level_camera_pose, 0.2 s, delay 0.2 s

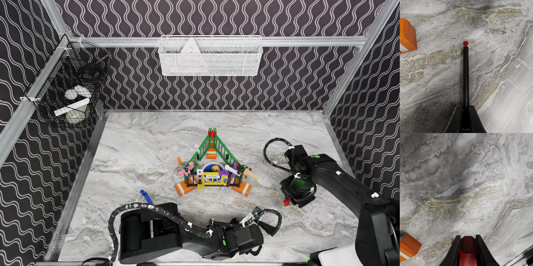R 318 818 352, 0 100 1, 48 1 -88, 19. L 169 872 273, 51 69 51, 70 1 -71, 11. Camera 891, -1 78 63, 100 1 0
R579705338500600501548501412019 L542718318551569551570501429011

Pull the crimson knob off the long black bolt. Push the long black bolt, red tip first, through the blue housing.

R579704338500600500549500413007 L542718318551569551570501429001
